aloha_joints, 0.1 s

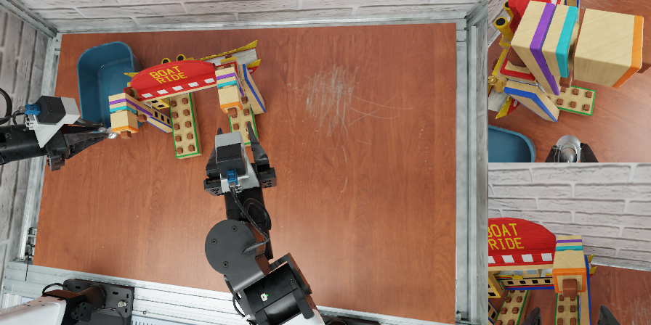R joints 37 80 51 19 22 7, 399 -91 284, 96 24 -17, 23 -97 -7, 44. L joints -3 99 93 -56 37 51, 401 179 246, 34 -62 -71, -89 -46 -3, 14. Camera 318 -181 696, 9 17 -98, 7 -98 -17
[-0.049, 1.723, 1.620, -0.977, 0.645, 0.887, 0.15, 0.638, 1.402, 0.892, 0.336, 0.384, 0.128, 0.46]

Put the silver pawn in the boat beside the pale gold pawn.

[-0.007, 1.831, 1.771, -1.010, 0.632, 0.830, 0.00, 0.638, 1.402, 0.892, 0.336, 0.384, 0.128, 0.47]
